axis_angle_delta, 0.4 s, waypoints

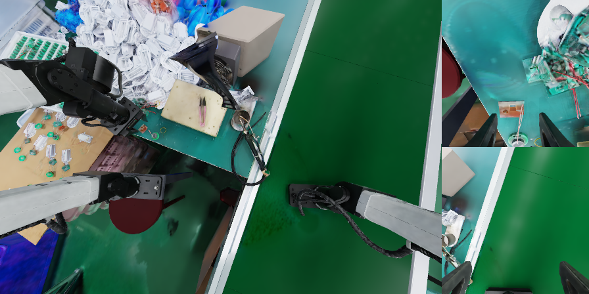R 276 -350 306, 44 3 -90, 0 -100 -3, 94. L 213 312 26, 5 4 -100, 81 -58 2, 45. Camera 74 4 442, 17 3 -99, 5 -100 -2

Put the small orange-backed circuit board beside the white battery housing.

right position: 0.0 0.0 0.0
left position: -0.6 0.2 -1.6; rotation: -0.04 0.98 -0.18 1.3; gripper: 4.6
